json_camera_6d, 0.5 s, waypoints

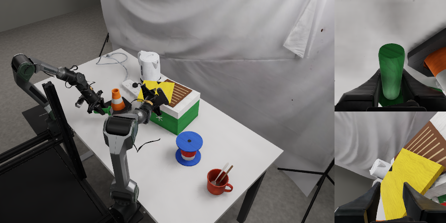R -55 -84 1277, 22 -47 86, 46 82 33, 35. L -342 -4 1422, 46 70 54, 16 -67 73, 28. Camera 1037, 0 -74 -68
{"right": {"position": [-0.055, -0.084, 1.277], "rotation": [0.860, -0.320, -0.398, 0.459, 0.824, 0.331], "gripper": 0.035}, "left": {"position": [-0.342, -0.004, 1.422], "rotation": [-0.872, 0.252, 0.419, 0.156, -0.668, 0.727], "gripper": 0.028}}

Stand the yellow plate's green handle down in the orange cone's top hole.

{"right": {"position": [-0.078, -0.041, 1.276], "rotation": [0.968, -0.004, -0.251, 0.157, 0.789, 0.594], "gripper": 0.034}, "left": {"position": [-0.342, -0.004, 1.422], "rotation": [-0.871, 0.252, 0.422, 0.160, -0.666, 0.729], "gripper": 0.016}}
